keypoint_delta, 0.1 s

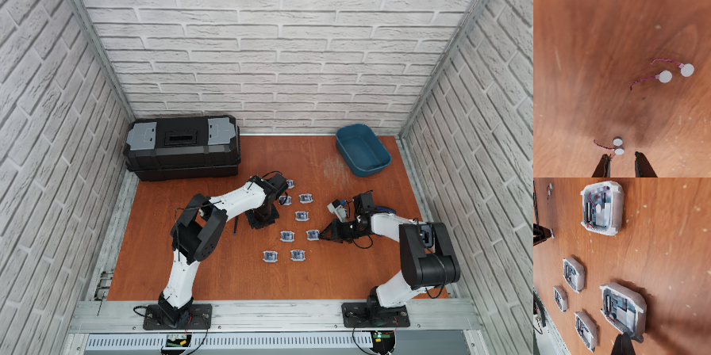R 207 959 402, -73 67 9, 68 73 8, 0. L 2 964 445, 1 100 1, 92 -1 40, 17. Camera 987, 1 83 56, 100 -1 0

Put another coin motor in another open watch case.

R501509500498499493504505492 L501520501495503490487499487
